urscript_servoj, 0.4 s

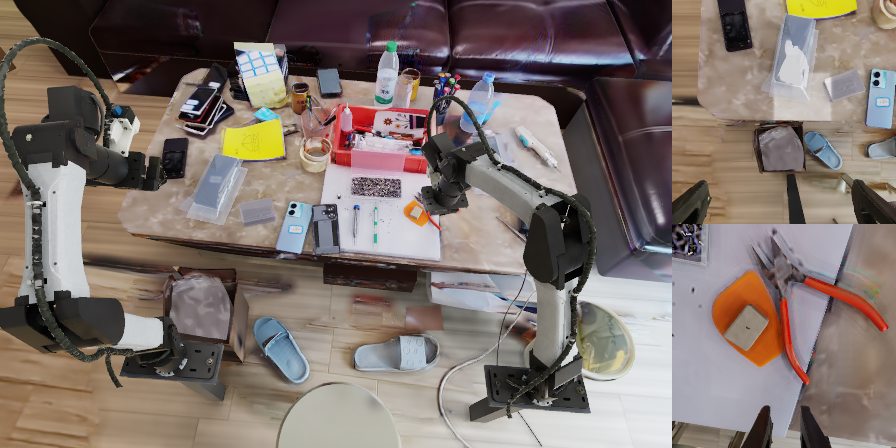R joints 29 123 103 -63 4 18, 395 -192 88, 15 1 -99, 19 -98 2, 20. L joints 13 76 97 -83 7 12, 273 445 318, 48 -1 -88, -1 -100 1, 93. Camera -198 31 944, 53 3 -85, 7 -100 1
servoj([0.5074, 2.1405, 1.7998, -1.0928, 0.0634, 0.3129]) # right
rq_move(200) # right
servoj([0.2333, 1.3299, 1.6955, -1.4526, 0.1189, 0.2108]) # left
rq_move(0) # left

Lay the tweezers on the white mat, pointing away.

servoj([0.1580, 2.0144, 1.6096, -0.9601, -0.0816, -0.3781]) # right
rq_move(198) # right
